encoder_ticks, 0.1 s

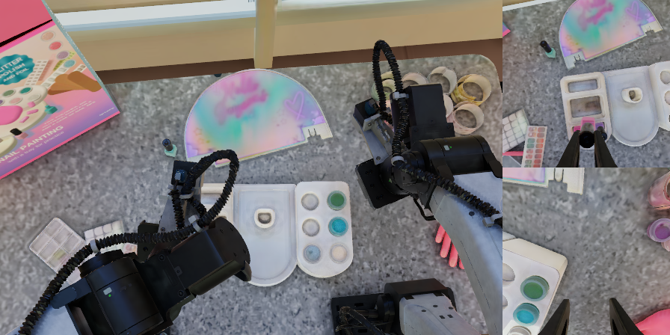R joints 1 68 44 -56 -3 -17, 211 -218 87, 17 6 -98, 31 -95 0, 37. L joints -64 56 47 -59 -24 -47, 153 68 161, 52 -14 -85, -22 -98 2, 14. Camera 56 -4 815, 25 -2 -97, -9 -100 0
2058,2820,2543,1415,2013,1853,37,1315,2689,2588,1381,1774,1510,14

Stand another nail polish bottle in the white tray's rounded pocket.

1996,2850,2578,1428,1971,1728,44,1185,2723,2624,1259,1680,1277,8
